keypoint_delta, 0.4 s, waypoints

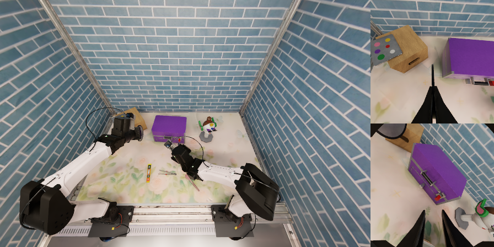R -41 666 372, -30 47 83, 67 -51 54, 31. L -284 610 446, 4 67 74, 100 -7 1, 4. Camera 801, 1 77 64, 100 -1 0

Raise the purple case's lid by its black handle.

R500500500497502498503498502 L498498497497508492506504495
